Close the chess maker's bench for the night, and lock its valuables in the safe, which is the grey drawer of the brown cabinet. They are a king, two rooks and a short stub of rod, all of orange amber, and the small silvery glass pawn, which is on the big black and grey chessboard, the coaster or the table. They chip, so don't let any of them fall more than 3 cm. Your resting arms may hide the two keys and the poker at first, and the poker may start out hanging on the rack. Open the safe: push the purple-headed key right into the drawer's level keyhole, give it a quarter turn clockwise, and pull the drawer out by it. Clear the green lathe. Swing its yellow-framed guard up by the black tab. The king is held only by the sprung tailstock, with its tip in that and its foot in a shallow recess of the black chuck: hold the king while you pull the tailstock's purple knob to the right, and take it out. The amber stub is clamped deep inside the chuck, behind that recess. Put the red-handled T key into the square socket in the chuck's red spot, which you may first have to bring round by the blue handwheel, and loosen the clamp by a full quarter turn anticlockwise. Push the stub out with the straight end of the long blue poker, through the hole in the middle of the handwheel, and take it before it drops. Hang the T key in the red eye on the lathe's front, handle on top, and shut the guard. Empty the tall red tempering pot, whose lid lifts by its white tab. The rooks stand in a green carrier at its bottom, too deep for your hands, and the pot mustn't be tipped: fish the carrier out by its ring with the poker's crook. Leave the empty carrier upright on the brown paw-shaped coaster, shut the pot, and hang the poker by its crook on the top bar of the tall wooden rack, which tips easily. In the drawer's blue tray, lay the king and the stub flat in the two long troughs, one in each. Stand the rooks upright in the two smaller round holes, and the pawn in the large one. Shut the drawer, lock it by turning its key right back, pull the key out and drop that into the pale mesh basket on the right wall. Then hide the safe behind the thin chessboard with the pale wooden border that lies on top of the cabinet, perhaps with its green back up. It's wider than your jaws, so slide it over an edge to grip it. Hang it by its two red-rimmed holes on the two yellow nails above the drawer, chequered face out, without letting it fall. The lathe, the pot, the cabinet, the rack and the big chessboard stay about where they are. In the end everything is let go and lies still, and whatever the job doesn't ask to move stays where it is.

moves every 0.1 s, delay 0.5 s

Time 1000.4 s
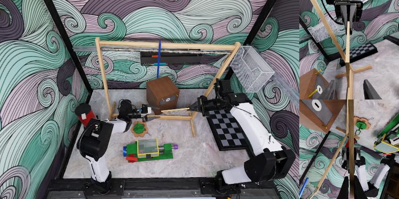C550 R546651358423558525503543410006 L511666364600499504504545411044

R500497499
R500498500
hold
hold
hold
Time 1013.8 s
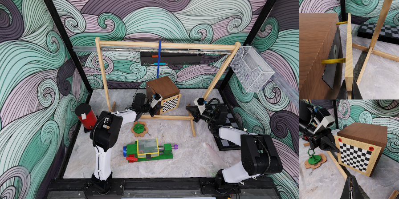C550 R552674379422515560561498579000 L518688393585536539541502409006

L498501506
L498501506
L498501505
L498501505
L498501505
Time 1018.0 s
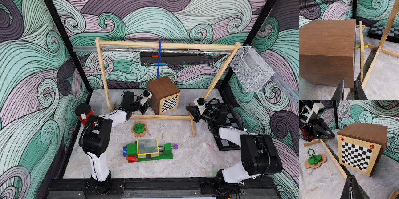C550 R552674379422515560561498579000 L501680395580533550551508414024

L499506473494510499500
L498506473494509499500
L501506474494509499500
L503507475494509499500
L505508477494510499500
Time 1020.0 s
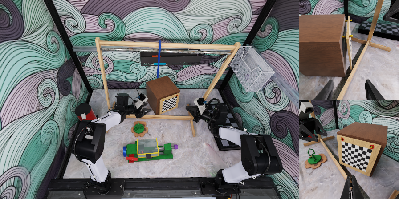C550 R552674379422515560561498579000 L496680385584537541543502410050

hold
hold
hold
hold
hold
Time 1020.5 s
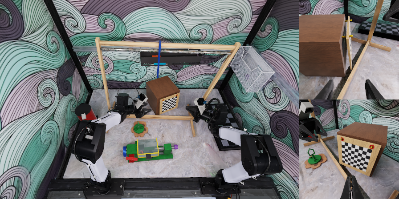C550 R552674379422515560561498579000 L496680385584537541543502410050

hold
hold
hold
hold
hold
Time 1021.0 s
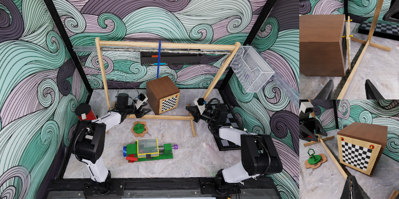C550 R552674379422515560561498579000 L496680385584537541543502410050

hold
hold
hold
hold
hold
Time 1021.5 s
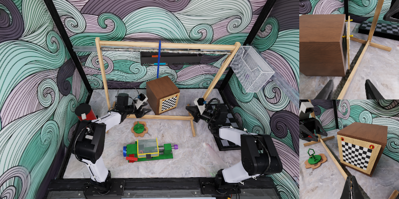C550 R552674379422515560561498579000 L495680385583537541543502410050

hold
hold
hold
hold
hold
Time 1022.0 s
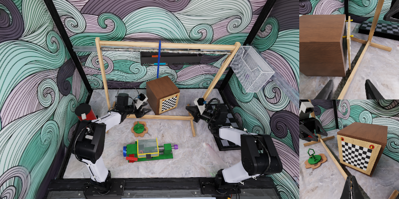C550 R552674379422515560561498579000 L495680385583537541543503410050

hold
hold
hold
hold
hold
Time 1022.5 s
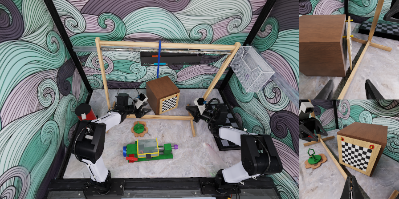C550 R552674379422515560561498579000 L495680385583537541543503410050

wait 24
R490500508500508501500
R481501515501515502500
R474501522502521503500
R474499526503526504500
R480495531504530504500
R484491533505532505500
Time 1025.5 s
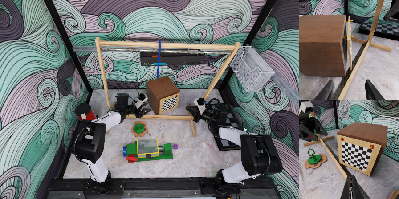C550 R552674379422515561561498579000 L495680385583536541543503410050

R486487537506530505500
R488481541507528506500
R492478540507522505500
R495479536507515505500
R498481529506510504500
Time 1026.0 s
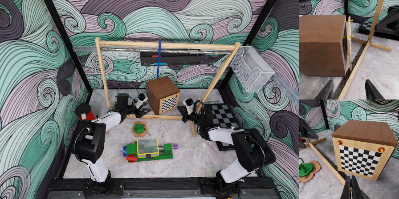C550 R539679384435517574575499566000 L495680385583536541543503410050

R497484522505506504500
R495485517504503503500
R494485516504502503500
R493487516503502503500
R493489516502502502500
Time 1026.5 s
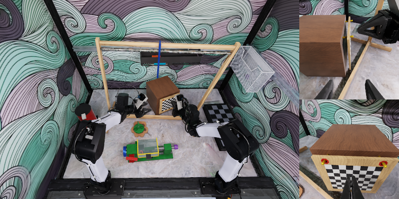C550 R533679396454514588589498546000 L495680385583536541543503410050

R495492512502502502500
R497492508
R498493505
R498492504
R498492504
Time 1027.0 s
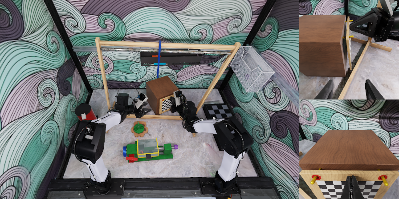C550 R531677402456512589590498544000 L495680385583536541543503410050

R498492504
R503493493
R507494482
R512495471501500501540
R514492465502500501540
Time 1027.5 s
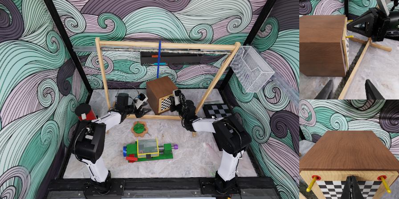C550 R531677404457511590590498543000 L495680385583536541543503410050

R511484469504500502535
R509482474505499503511
R508486478504499503506
R507489480503499502500
R506489482503499502500
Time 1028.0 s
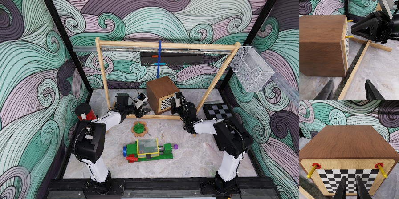C550 R534680398458515590591499542038 L495680385583536541543503410050

R505489484504499502500
R505490485504499502500
R504490485503499502500
R504489485503499502500
R504488487504499502500
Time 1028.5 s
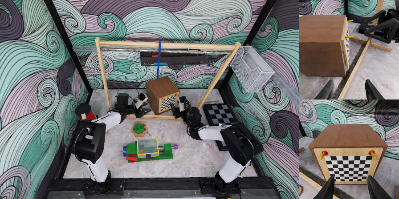C550 R537679392458514590591499542049 L495680385583536541543503410050

R502490489503499501500
R501492491503499501500
R501492493503499501500
R501493493
R500492493
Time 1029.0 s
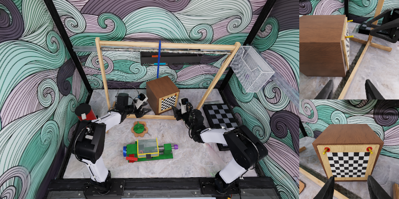C550 R538678388458513590591500542049 L495680385583536541543503410050

R500492493
R500492494
R500493496
R499497498
hold
hold
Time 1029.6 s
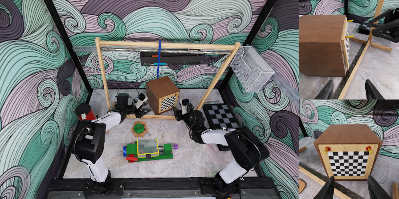C550 R539678387458512590591500542049 L495680385583536541543503410050

hold
hold
hold
hold
hold
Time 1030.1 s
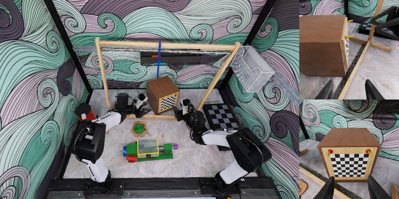C550 R539675386458510590590500543049 L495680385583536541543503410050

hold
hold
hold
hold
hold
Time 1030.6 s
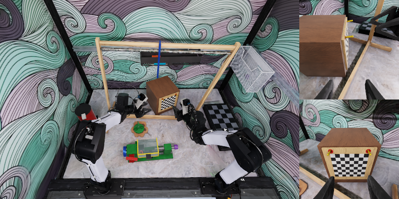C550 R539675386458510590590500543049 L495680385583536541543503410050

hold
hold
hold
hold
hold
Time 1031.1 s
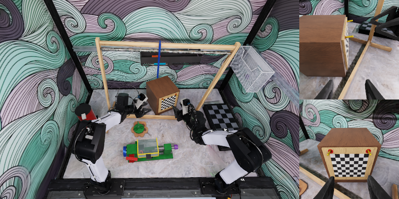C550 R539675386458510590590500543049 L495680385583536541543503410050

hold
hold
hold
hold
hold
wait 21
done
